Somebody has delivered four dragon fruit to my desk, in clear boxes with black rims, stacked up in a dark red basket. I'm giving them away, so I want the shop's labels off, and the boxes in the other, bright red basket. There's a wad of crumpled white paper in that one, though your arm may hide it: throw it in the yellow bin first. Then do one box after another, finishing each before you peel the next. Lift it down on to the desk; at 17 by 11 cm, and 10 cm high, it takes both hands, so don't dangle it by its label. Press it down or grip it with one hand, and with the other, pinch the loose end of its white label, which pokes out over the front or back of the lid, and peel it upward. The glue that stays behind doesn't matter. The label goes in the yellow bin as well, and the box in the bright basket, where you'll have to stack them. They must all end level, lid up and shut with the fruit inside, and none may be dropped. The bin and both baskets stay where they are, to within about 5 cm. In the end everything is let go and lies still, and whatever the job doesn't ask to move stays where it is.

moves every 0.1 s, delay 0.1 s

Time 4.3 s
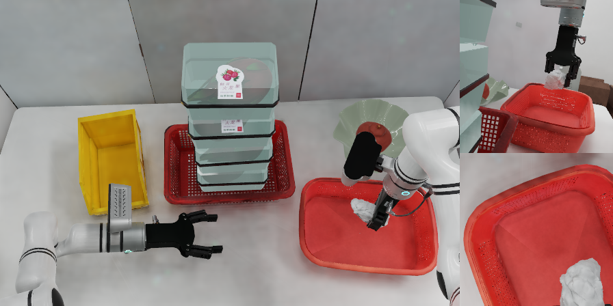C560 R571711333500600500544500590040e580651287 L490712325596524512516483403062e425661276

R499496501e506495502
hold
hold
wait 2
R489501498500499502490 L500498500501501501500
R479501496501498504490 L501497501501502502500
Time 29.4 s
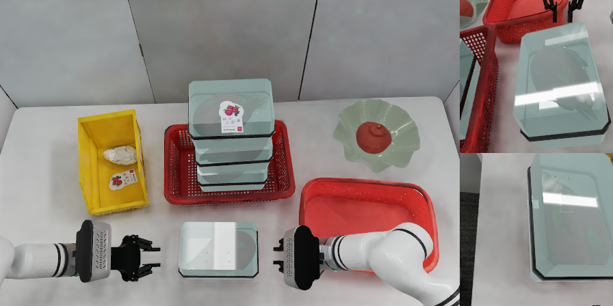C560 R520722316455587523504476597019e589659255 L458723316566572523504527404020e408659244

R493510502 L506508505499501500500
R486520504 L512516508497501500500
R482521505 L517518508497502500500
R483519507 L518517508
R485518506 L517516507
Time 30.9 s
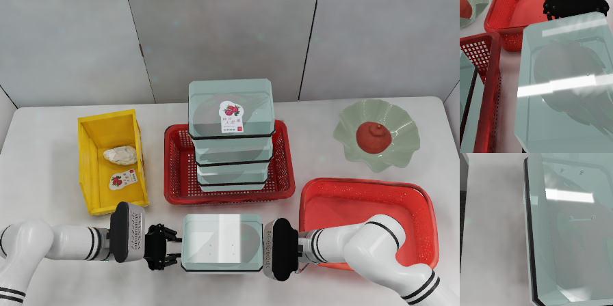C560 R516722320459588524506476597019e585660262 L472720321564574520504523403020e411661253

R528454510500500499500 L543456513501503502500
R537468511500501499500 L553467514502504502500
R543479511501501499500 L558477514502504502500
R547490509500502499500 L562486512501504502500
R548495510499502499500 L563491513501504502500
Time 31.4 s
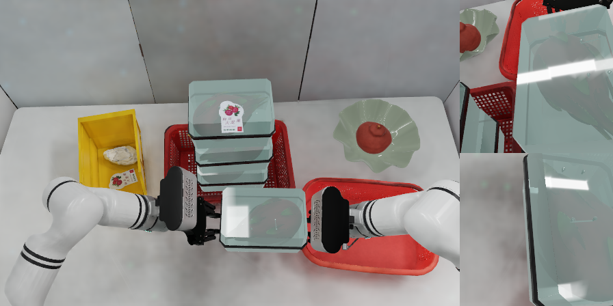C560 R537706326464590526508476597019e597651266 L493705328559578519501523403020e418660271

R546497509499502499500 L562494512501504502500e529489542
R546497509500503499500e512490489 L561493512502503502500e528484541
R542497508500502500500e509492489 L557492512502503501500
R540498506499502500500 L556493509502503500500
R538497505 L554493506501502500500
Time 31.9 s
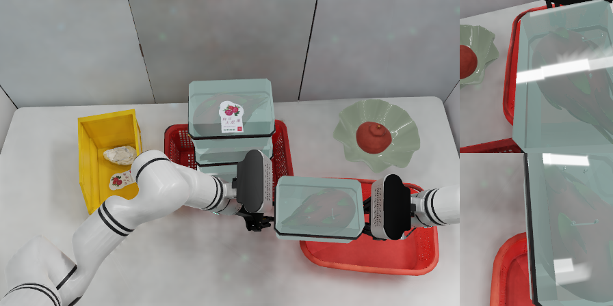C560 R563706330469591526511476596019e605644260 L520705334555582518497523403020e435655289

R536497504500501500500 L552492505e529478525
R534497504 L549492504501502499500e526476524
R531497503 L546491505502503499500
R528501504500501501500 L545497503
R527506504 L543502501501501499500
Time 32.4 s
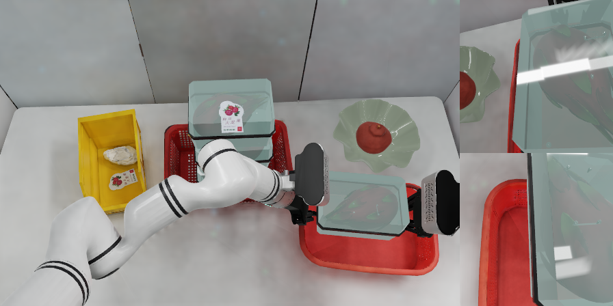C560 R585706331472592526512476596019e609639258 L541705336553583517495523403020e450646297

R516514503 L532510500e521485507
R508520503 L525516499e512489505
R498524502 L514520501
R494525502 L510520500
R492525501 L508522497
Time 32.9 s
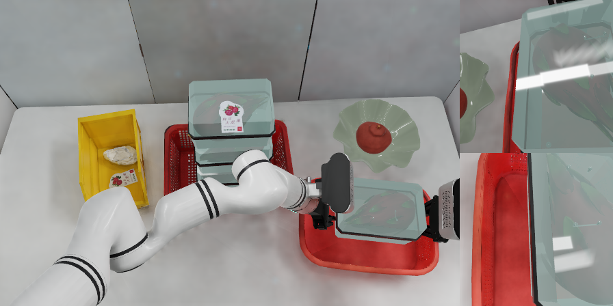C560 R594716332473593526513476596019e608640258 L550714337552584518494524403020e460642299

R491525501 L508521499
R492522502 L508517499
R492519502 L508514499
R492509502 L508506499
R492502502 L508498500
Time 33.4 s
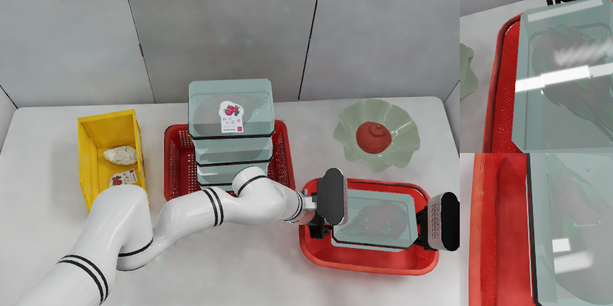C560 R594727331473593526513477596019e605644259 L551726336552584517494524403020e462641299

R492498503e496505501 L508495500
R491498502e496505500 L507495499
R490499501 L506496499
R491498501 L507495499
R491498501 L507495499
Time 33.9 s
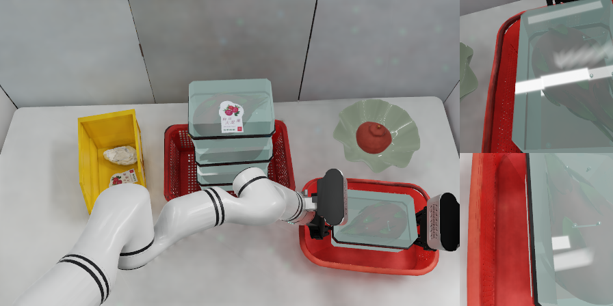C560 R595728331473593526513476596019e604645259 L551726336552584518494524403020e462640299

R491498502 L506495499
R491498502 L506495499
R491498501 L507496499
R492498501 L507496499
R492498501 L507496499
R492498501 L507496499
R492507501 L507504499
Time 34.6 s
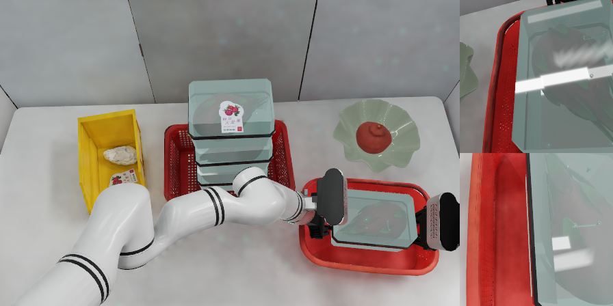C560 R594728332473593526513476596019e604645259 L551726337552584518494524403020e462640299

R492516501 L507513498
R492517501 L506513499
R494513503 L507509500
R499509503 L502505501
R504507502 L495503502
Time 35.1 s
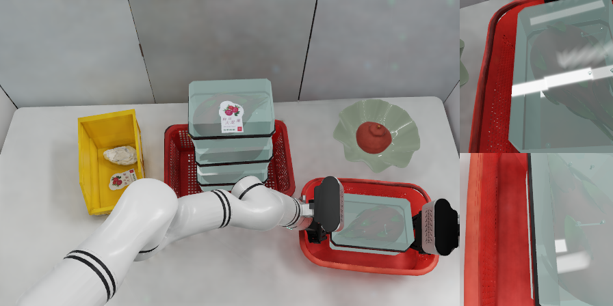C560 R594734332472592526512476596019e602647260 L551733336553583518494524403020e466635300

R504502501 L493501502
R504498501 L493500502
R505490499 L491493500
R507484497 L488488498
R511477494 L482478501
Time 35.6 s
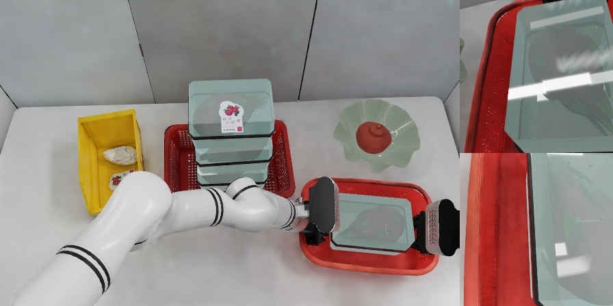C560 R595733331470592526512476596019e603646261 L549732334554582516495523403020e463633303

R514471491 L479472502
R513475492 L481475505502502501500e471486513
R511482493 L485481506503502501500e472500506
R508483498 L478487504
R507481502 L476484502501499501500
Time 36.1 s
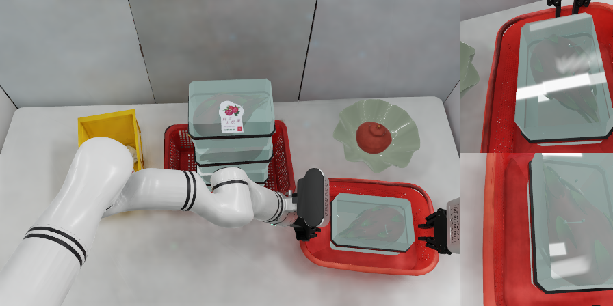C560 R599722328470592526512476596019e607642257 L542721333555582516494523403020e451624310

R504473507500499500500 L466472506501498499500
R501467511501498501500 L456466505e445487502
R494463516501498502500 L447463510501498500500e437486496
R488463517500498502500 L442465510501496499500
R479463520501497502506 L439466510501496499505
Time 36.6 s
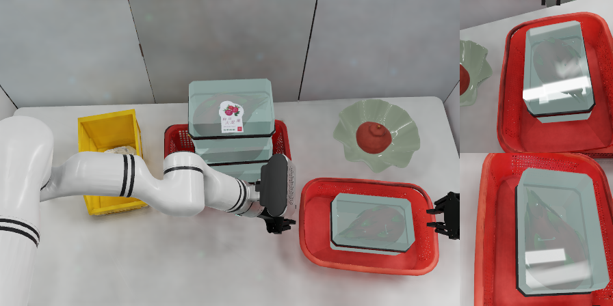C560 R598707332467591525511477597019e610636261 L525705332557581516494523403020e429616312

R473464521501497502506 L440465511501497499505
R469469520501497502507 L445468512500496499506
R469472520501497502500 L450472512500496499500e456482474
R463474520501496502505e490499527 L450473512500496498506e458488469
R456472522501496502500e486499530 L445475511499496498505
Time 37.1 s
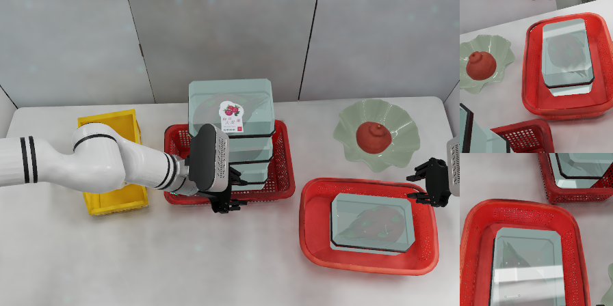C560 R583692342462589524508477597027e610631272 L500688337559578519497525403027e405604303

R449473524501496503505 L445476514499495498506
R447473525501496503500 L447476518499495498500
R446474525501496503500 L451480520498496499500
R445475525501496502500 L455482523498496498500
R444477524501497502500 L462486527499497498500
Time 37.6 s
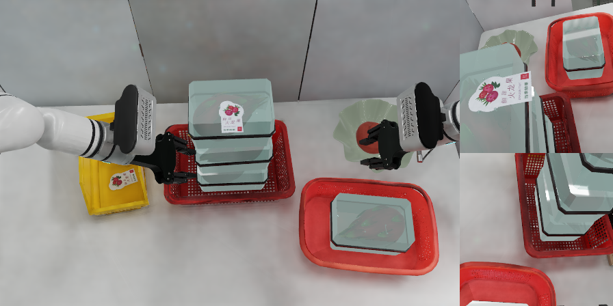C560 R558679355455587522504477597032e601628289 L477675347562576521502525403033e391601291

R443477524501497503500 L466489530498497498500
R448482523501497503500 L477492530498498498500
R452485521501497502500 L485495530499499498500
R465490515 L493498521
R475493510 L497500514499499499500
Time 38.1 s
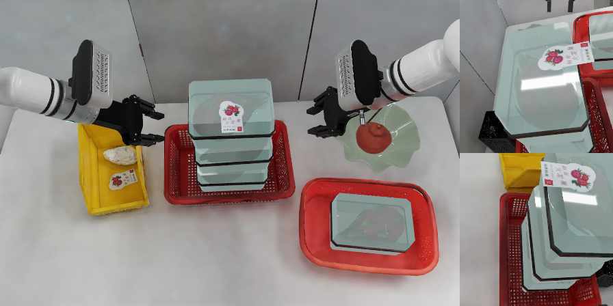C560 R533670366451585520500477597032e588622303 L463670363563574523507525403033e393604293

R489498505 L500500506
R496499502 Le502506502
R501500502 Le500505500
R501500502 L498503498
L498503498
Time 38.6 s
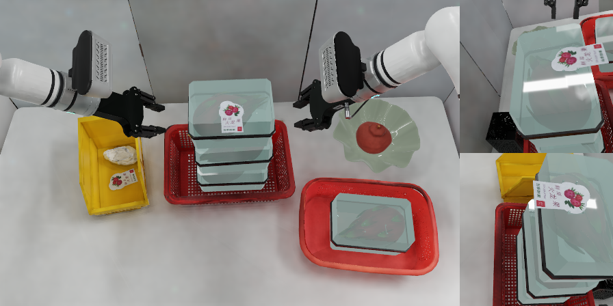C560 R528669367451585520499476597032e584621306 L464669366564573524508524403033e395606295

L498502499
hold
hold
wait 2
R494511502 L508509503
R487521504 L516518506
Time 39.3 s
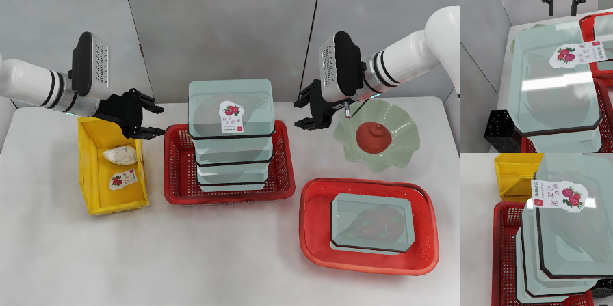C560 R528669368451585521500476597032e584622306 L463670366563574523508524403033e396607296

R482528504 L523524506
R481530505 L524525508
R483521503 L521518506
R486511501 L517511503
R491499501 L510500501
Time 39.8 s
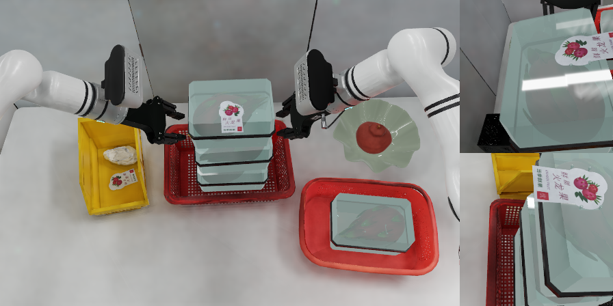C560 R520680370451585521500476597032e579626307 L473680369563574523508524403033e401612300

R496494500 L505494500
R495490499 L506490500
R492489499 L509489499
R492479494 L507480493
R492470488 L506470488501502498500
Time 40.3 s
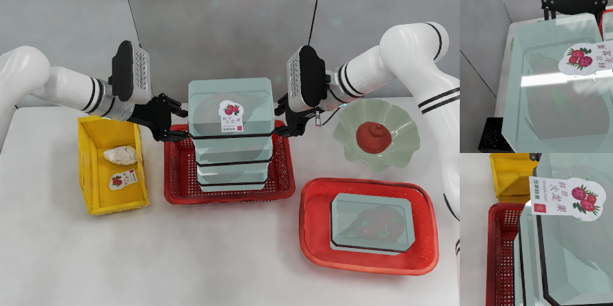C560 R519679370452585520500477597032e577625308 L475678369562575523509523403033e402611301

R489474468501498503500 L503474468501502496500
R488485450501498503500 L501484449501501494500
R487492439500498503500 L499491439500501494500e463499454
R486491439500498503500 L499490439500501494500e469499452
R486500440500498503500e506526482 L499501441500502494500
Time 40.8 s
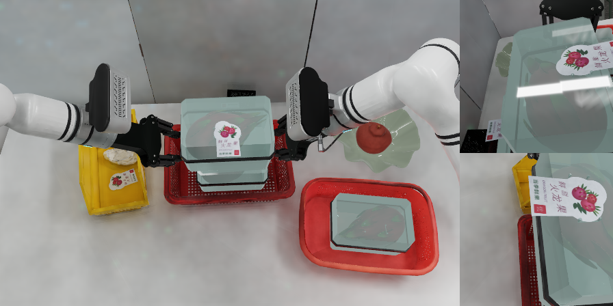C560 R516670350453586521501476597032e584631301 L473670348566571523508524403034e388607286

R486509441500498503500e503531479 L500510443500502492500
R490529453500499503500 L504528454500503490500
R493543464500500503500 L507541466500504489500
R495551473499502503500 L510550476499503489500
R494553479500502503500 L510554481498503490500
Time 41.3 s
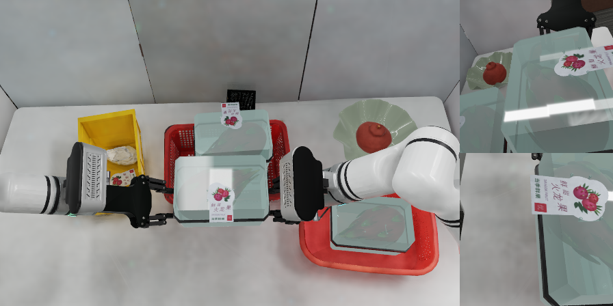C560 R514681328453586522501476597032e587644290 L470681328574564521504526404034e380616267

R494554482500502503500 L509555483498503491500
R493554483499502503500 L509554483498502492500e525552487
R492555486499501503500 L508553484498501494500e527546489
R491555487e487518456 L507553485499501495500
R491548488499501503500e487513465 L507546487499500495500
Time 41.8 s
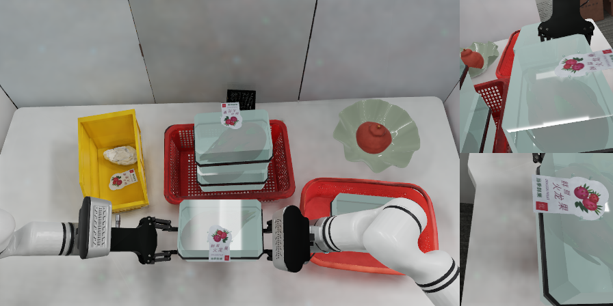C560 R513714319453585522502476597032e586659264 L469714320581556517503525403034e390643260

R490541489499502503500 L507539490499500496500
R492527495 L508525495499500497500
R493517498 L509514498499501497500
R494511501 L507509500500501497500
R496510500e505498502 L505508500
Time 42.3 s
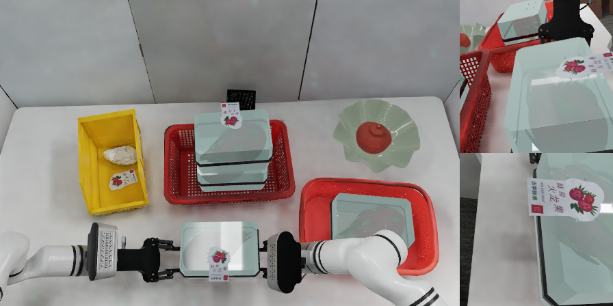C560 R512732316453585522503476597032e582663254 L469732316582555516504524403034e399652261

R502506500e510495502 L499505500
R510503500 L493502501
R514499500 L487498501
R515495499 L486495500
R511485498 L489492497505502500500
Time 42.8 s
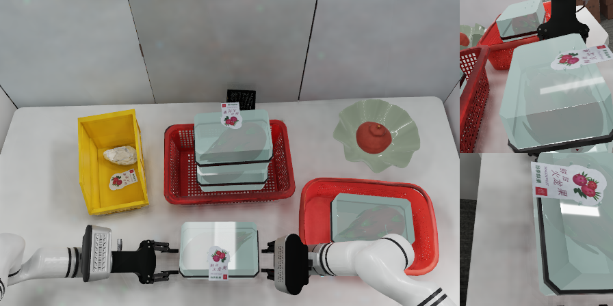C560 R515733316451584523504476597032e586661254 L465733316583553516503523403034e402653264

R511479498499500501500 L493490495510504500500
R510471498498500502500 L497486491516507499500
R512467498497501502500 L498484490521509498500
R508468499497501503500 L501484489524510498500
R505473499497500503500 L503484489524511498500
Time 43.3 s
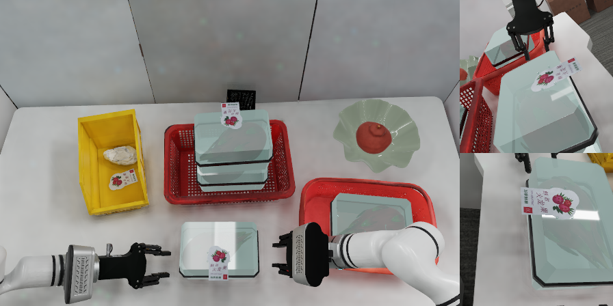C560 R520720316448583521506479598032e592657255 L463727313586547519492550414034e400653259

R499477500497500503500 L506484489525511498496
R495480501498500503500 L507485491525511498500
R490485501498500503500 L509486490525511498495
R487488501497501503500 L509486491525511498500
R480492503497501503500e487507512 L511486490525511498500
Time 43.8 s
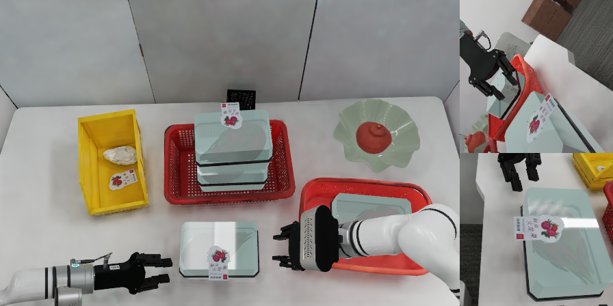C560 R518710316444581518508484598032e594655259 L465720307592534519479584449029e401655256

R474496504497500504500e482510513 L513485491525512498500
R469500504497500504500 L514486491523511498500
R468503504498501503500 L514487492520509498500e508506499
R472504502 L511490494514506499500
R478503502499500502500 L510492495509505499500
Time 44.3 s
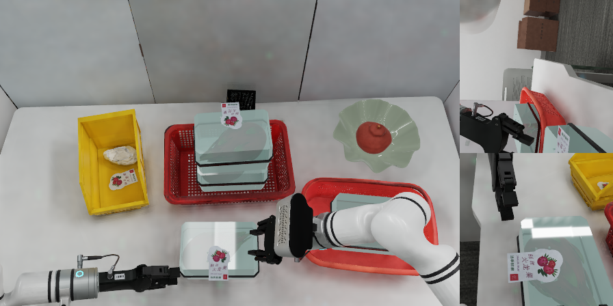C560 R506710319440579515510489599032e587658265 L471713303596524513477597491029e404657256

R488502501 L505496498504502500500
R495500500 L502498499
hold
hold
hold
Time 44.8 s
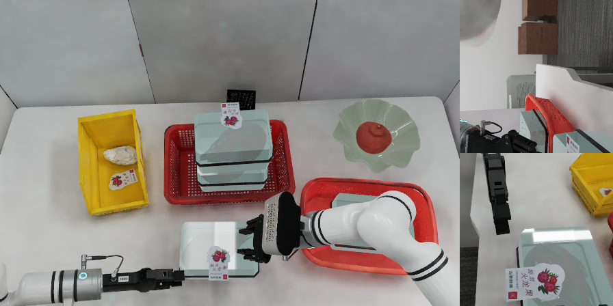C560 R502710319439578514510490599032e584660267 L473711302597523512477597497029e405657255

hold
R499503500 L509503501
R499506500 L519505502
R500508500 L528506502
R500509499 L531507503
R501508499 L530507503
R502507499 L528507503
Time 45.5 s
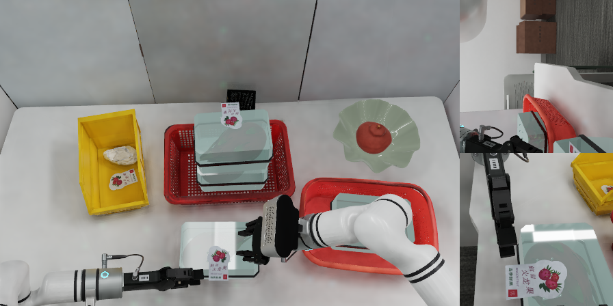C560 R501714319439578514510490599032e583660266 L483714303596523512477597497029e409660254

R502505500 L523506502
R501504499 L519504502
R501503499 L511501501501501499472
R502503498 L505499500501501499472
R502503498 L502499500500500500484
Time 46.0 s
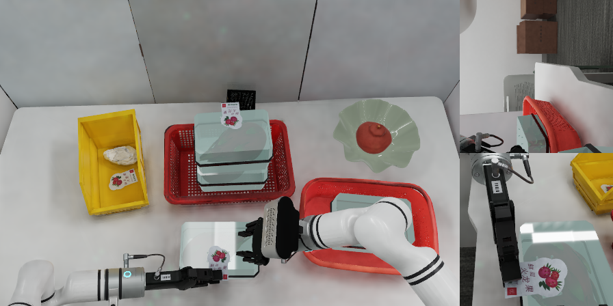C560 R501715319438577515511489599032e583660265 L491717304597523512477597498010e413662255

R502503499 L501499500
R502503499e504497502 L500499500
R503503498e505497502 L499501500
R504503499 L500497500496500500500
R503503499 L500494501492500500500
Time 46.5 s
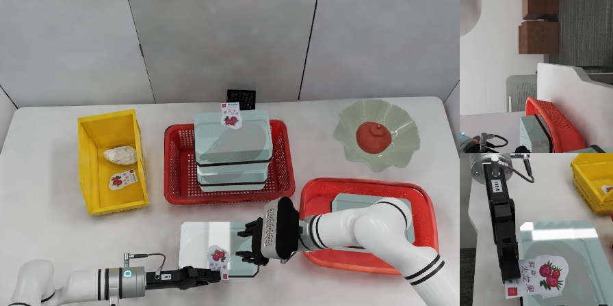C560 R501715319438577515510489599032e584660265 L492715303597522512478598498001e413662254

R503503499 L500493501491500500500
R503503499 L500491500491500500500
R502502499 L500487500490501500500
R502502499 L500484501489501500500
R502499499 L500473502489500500500
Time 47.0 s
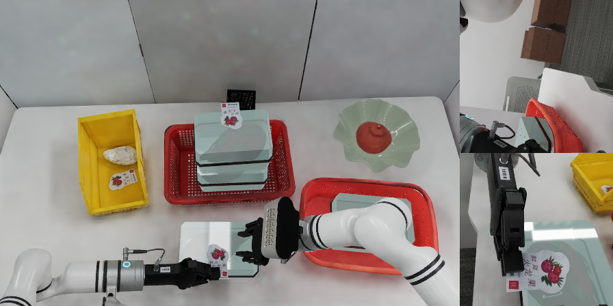C560 R501715319438577515511489599032e584660266 L492711304597525508478595478000e409660254

R501495499 L500463501490500499500
R499490500 L499470499495501499500
R497485502 L498480499
R495487503 L499489499
R496493502 L500495500
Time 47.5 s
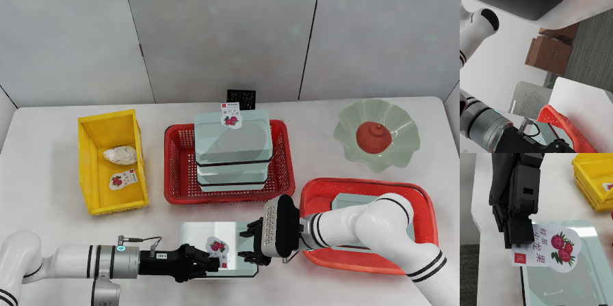C560 R502712319440579514510490599032e584659267 L492698304597525504478592467000e404657253

R496495502
R496495502
R496495502
R497496501
R497496501
R498498501
hold
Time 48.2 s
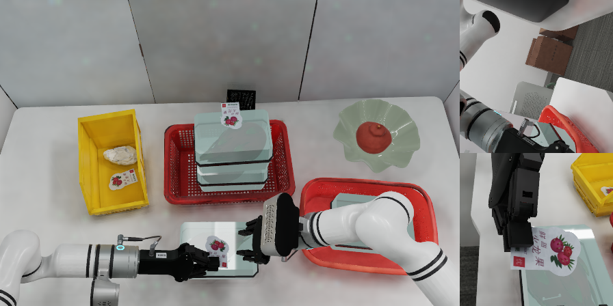C560 R501711319439578514510490599032e585659268 L492697304597525504478592467000e403656252

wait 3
R504496499 L489501506498496502500
R508493498501499499500 L478502512497492504500
R514490497502499498500 L462504522495486508500
R518488496502500497500 L452504527492481511500
R520491496502500497500 L447507530491477514500
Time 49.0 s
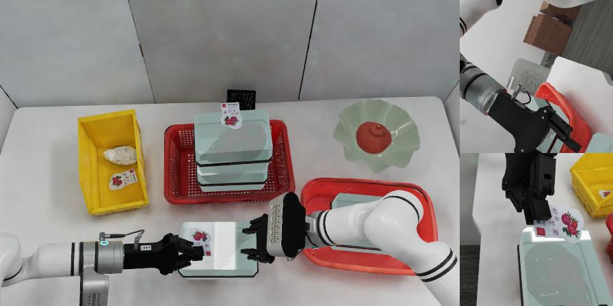C560 R504707318440578516509488599032e587658267 L482698312593533517477588458000e399653248

R519494496502499497500 L448508529491475515500
R517498496502499496500 L451508528491475514500
R514501496502499496500 L455509527491476514500e487481487
R512504497501500497500 L464509523493480513500e489484496
R511505496501500498500 L471507521495484512500
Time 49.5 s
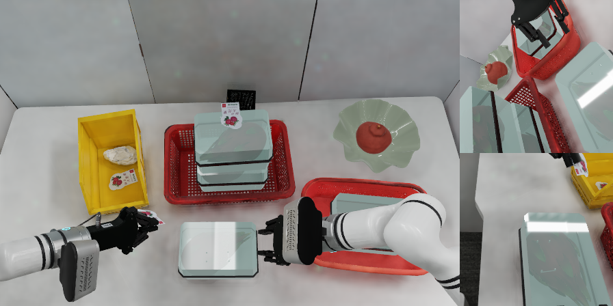C560 R512705317444581518508484598032e592655265 L459701327568558545482573434000e390643239

R509505497501499498500 L476507517495487510500
R507505497501499498500 L479506518496488510500
R507507498502500498500 L481509520495487510500
R508509497502500498500 L481510523495486510500
R509513496502500497500 L480515531494482512500
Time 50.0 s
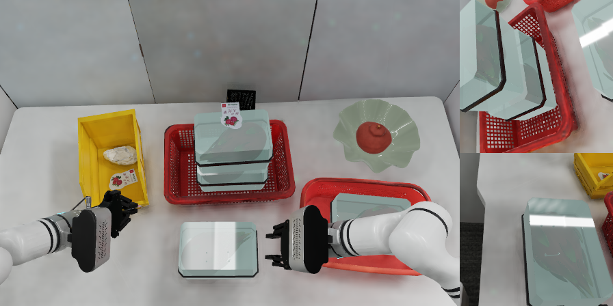C560 R516707315446582519506481598032e593655261 L446705338543573554492562422000e389640246

R510516496502499497500 L479520540492479514500
R509520496502499497500 L483526548492480513500
R510523496502500497500 L485531551492480512500
R508521496 L490534545493484509500
R507518497500501499500 L495532539495489507500
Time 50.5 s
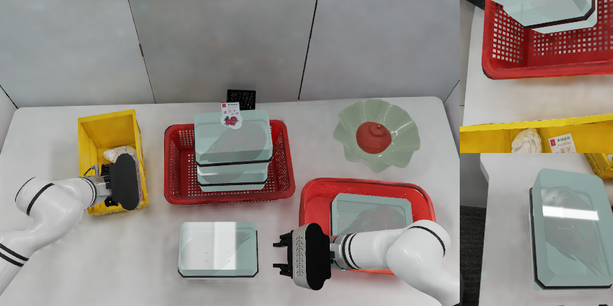C560 R520716314450584522503477597032e594656255 L434719359504586551512551414000e403652270

R504513498e494505490 L496525526497493505520
R502509498500500499500e494504492 L499516518499496503520
R501505498 L500509508499499501516
R501503498 L501503502
hold
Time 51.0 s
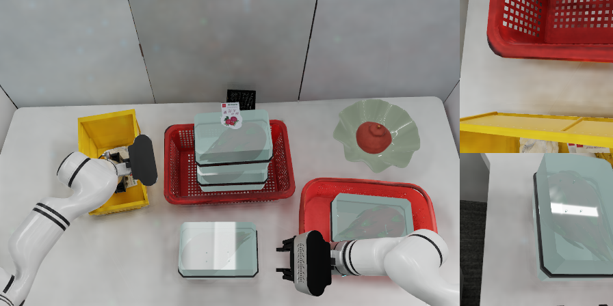C560 R522721313451584522504476597032e592657251 L432728369493588548517548414020e413653282

hold
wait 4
L501490496500501498500
L503480492500502496500
L504467483499504491500
L506460475498507487500
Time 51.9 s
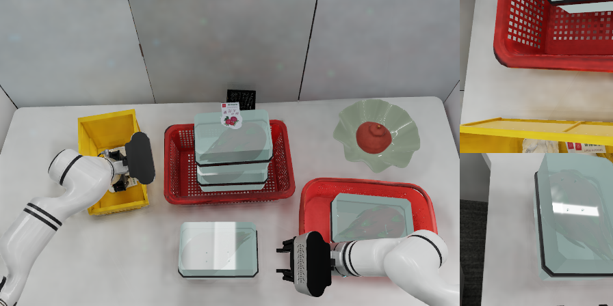C560 R522721313451584522503476597032e592657251 L434724368497588548517547414020e411652281

L508466467498509482508
L511476460497511478508
L513491455496511476510
L515500455497511475506
L516512453496510476506
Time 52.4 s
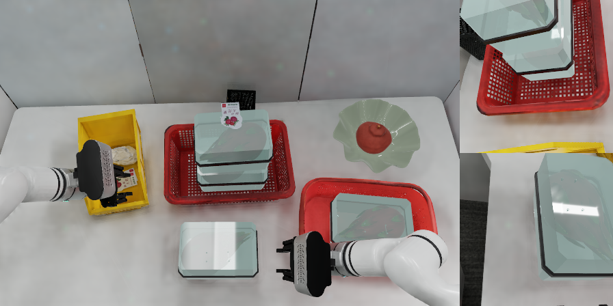C560 R522721313451584522503476597032e592657251 L441710349540583539512537408030e396648266

L517516455496510477500
L520521453496510477500
L522524451496509478500e517517494
L521523455496507482500e517516498
L522521460496506484500
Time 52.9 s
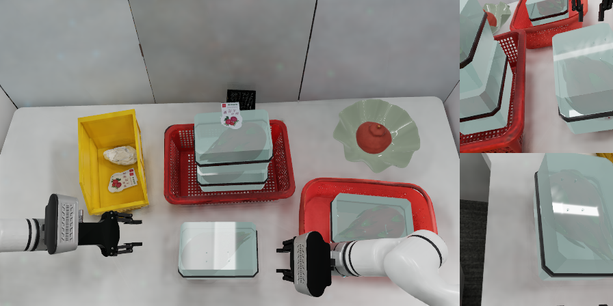C560 R522721313451584522503476597032e592657251 L449720325574563522505528404034e399652257

L515515473498504490500
L511509483498502494500
L506503492499501497500
L503502496
L502500499
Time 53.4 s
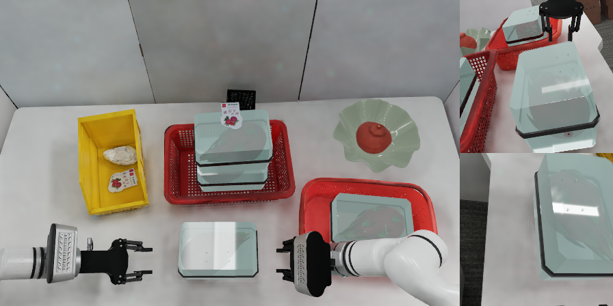C560 R522721313451584522503476597032e592657251 L453725314583554517504524403034e403656258

hold
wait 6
R493510503 L509507502
R485520505 L519513504
R480525507 L527517506
R478526508 L530518507
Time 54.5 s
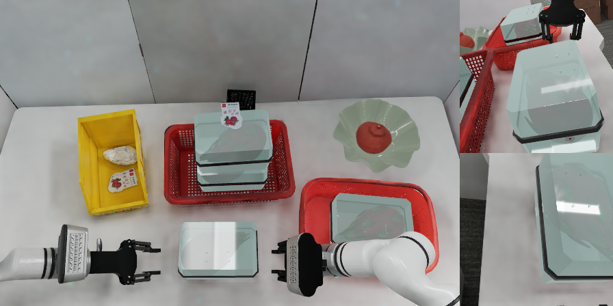C560 R520726313452585522503477597032e589659252 L457728315583554516504523403034e405657258

R482518506 L525513505
R484508503 L518507503
R490498502 L509499501
R494492501 L505492500
R494488500 L505490499
